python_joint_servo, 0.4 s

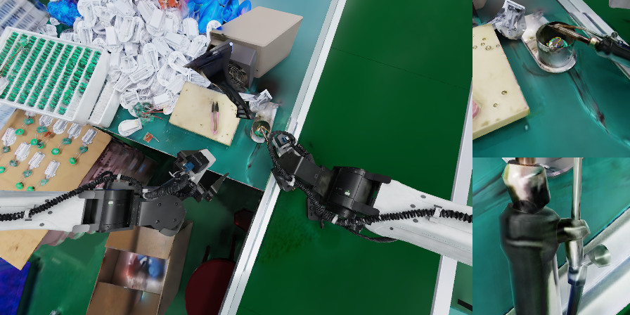R joints 66 63 24 -31 15 31, 128 -133 27, 38 21 -90, 53 -85 2, 65. L joints -89 46 14 -5 -38 -25, 108 70 104, 62 -62 -48, -71 -71 0, 84. Camera 51 0 552, 17 3 -99, 5 -100 -2
right.servo_j([1.145, 1.091, 0.424, -0.534, 0.264, 0.536])
right.gripper.move(0.065)
left.servo_j([-1.552, 0.806, 0.244, -0.082, -0.655, -0.430])
left.gripper.move(0.084)

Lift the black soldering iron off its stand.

right.servo_j([1.136, 1.114, 0.426, -0.497, 0.240, 0.517])
right.gripper.move(0.064)
left.gripper.move(0.083)
